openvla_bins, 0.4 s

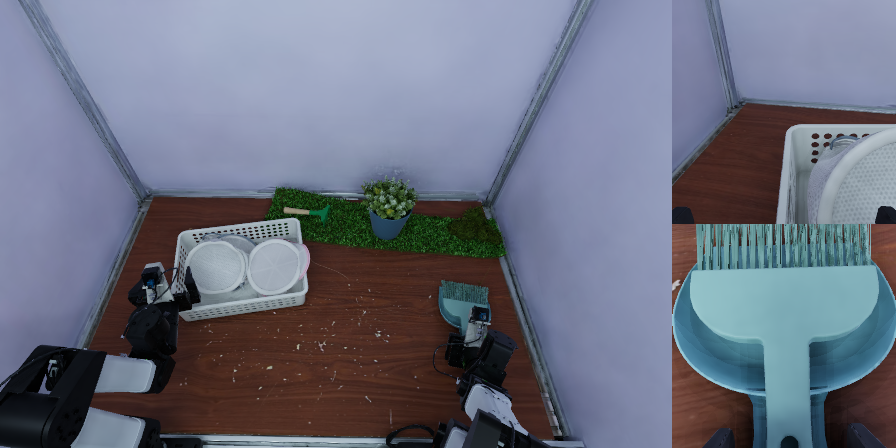R 320 284 909, 15 -15 98, 98 16 -12, 61. L -402 122 882, -24 -72 66, 97 -14 19, 93. Camera 907, 0 -63 -77

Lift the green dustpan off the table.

129 127 128 128 128 128 165 128 128 128 128 128 128 255
